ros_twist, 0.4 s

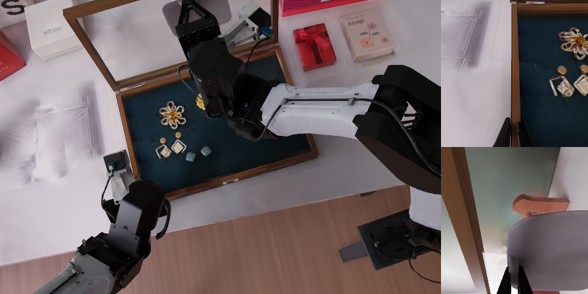R 459 -38 225, 100 -2 -4, -4 -3 -100, 9. L 259 165 25, 75 -5 -66, -6 -100 1, 9. Camera 3 -1 855, 31 -1 -95, -32 -94 -9

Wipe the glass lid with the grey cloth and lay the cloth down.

right_twist: {linear: {x: -0.009, y: -0.114, z: 0.002}, angular: {x: 0.01, y: 0.02, z: -0.01}}
right_gripper: {position: 0.000}
left_twist: {linear: {x: 0.000, y: 0.000, z: 0.000}, angular: {x: 0.00, y: 0.00, z: 0.00}}
left_gripper: {position: 0.000}
